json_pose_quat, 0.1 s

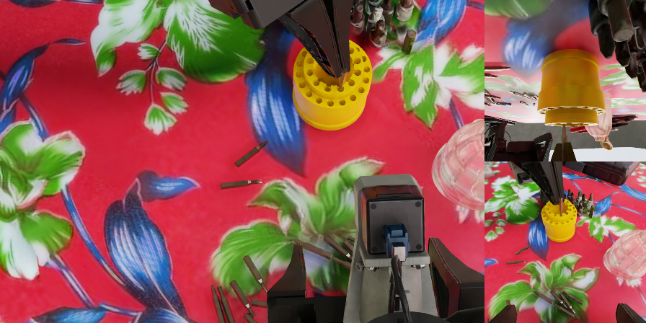R 229 52 66, 48 70 -53, 82 -57 0, 78. L 291 165 75, -1 -66 -75, 100 0 -1, 3. Camera 43 -74 833, 20 27 -94, 80 -60 0
{"right": {"position": [0.229, 0.052, 0.066], "rotation": [0.226, -0.773, -0.407, -0.431], "gripper": 0.078}, "left": {"position": [0.291, 0.165, 0.075], "rotation": [0.247, 0.660, 0.662, -0.256], "gripper": 0.003}}

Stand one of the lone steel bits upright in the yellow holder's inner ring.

{"right": {"gripper": 0.077}, "left": {"position": [0.290, 0.164, 0.073], "rotation": [0.247, 0.660, 0.661, -0.259], "gripper": 0.000}}
